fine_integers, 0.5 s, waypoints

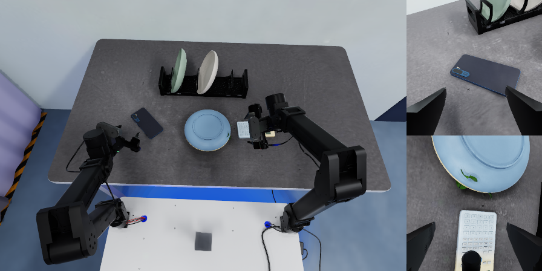R 344 -165 86, 25 45 -86, 93 14 34, 91. L 318 308 94, 83 -23 -50, -32 -94 -11, 75. Camera -99 11 882, 46 0 -89, 3 -100 1
34356,-16525,8586,-18426,-23024,-8024,9088,31773,30811,9377,26144,-5194,15313,7464

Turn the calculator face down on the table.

39923,-30093,5503,-16491,-17910,-7247,9177,31790,30834,9366,26125,-5187,15334,7364
